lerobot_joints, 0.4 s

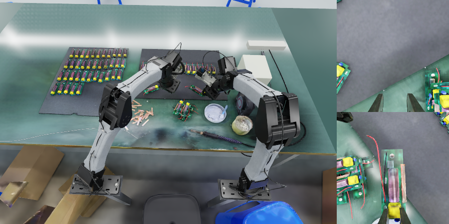R joints 12 109 81 -36 -20 -37, 430 -159 104, 34 42 -84, 81 -59 3, 14. L joints -33 139 128 -60 -2 -4, 462 11 82, 29 -16 -94, -49 -87 0, 29. Camera -131 3 836, 52 2 -86, 3 -100 0
{"right_j1.pos": 12.2, "right_j2.pos": 108.5, "right_j3.pos": 81.0, "right_j4.pos": -36.1, "right_j5.pos": -19.9, "right_j6.pos": -37.2, "right_grip.pos": 15, "left_j1.pos": -33.4, "left_j2.pos": 138.8, "left_j3.pos": 128.3, "left_j4.pos": -60.1, "left_j5.pos": -1.6, "left_j6.pos": -3.6, "left_grip.pos": 31}

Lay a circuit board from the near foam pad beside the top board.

{"right_j1.pos": 18.1, "right_j2.pos": 105.9, "right_j3.pos": 78.1, "right_j4.pos": -34.8, "right_j5.pos": -17.9, "right_j6.pos": -35.2, "right_grip.pos": 7, "left_j1.pos": -26.1, "left_j2.pos": 139.0, "left_j3.pos": 127.1, "left_j4.pos": -56.9, "left_j5.pos": 4.9, "left_j6.pos": 13.7, "left_grip.pos": 32}
